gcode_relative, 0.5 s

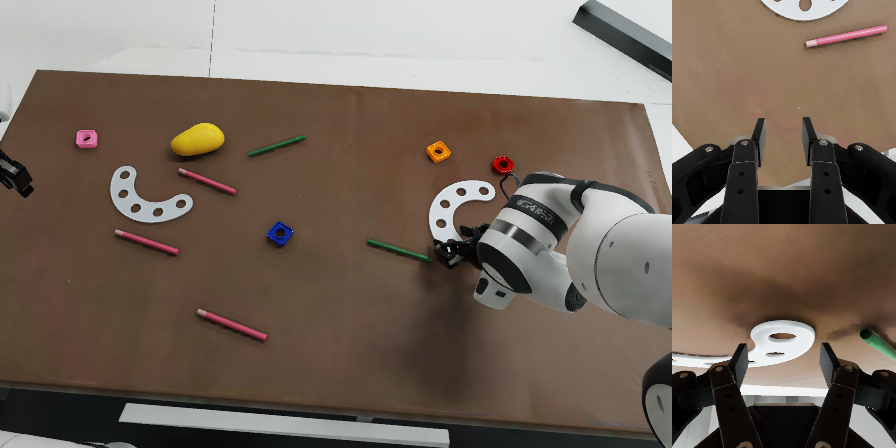R 503 -229 16, 60 38 -70, -53 85 0, 66. L 435 558 238, 0 0 -100, -44 -90 0, 34. Camera 14 -5 929, 48 2 -87, 6 -100 1

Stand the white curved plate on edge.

T1 G91 G1 X0.6 Y0.0 Z-0.1 A0.0 B0.0 C0.0 S66.8
T2 G91 G1 X0.0 Y0.0 Z0.0 A0.0 B0.0 C0.0 S33.4
